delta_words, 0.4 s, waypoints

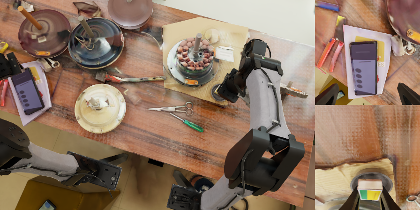R 248 720 192, -6 100 2, -55 -2 -83, 31. L -491 635 227, -8 98 18, 91 0 42, 92. Camera 760, 0 98 19, 100 0 0

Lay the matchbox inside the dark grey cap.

R left 5 down 9 tipaway 1 close 4 L down 1 tipaway 0 open 1
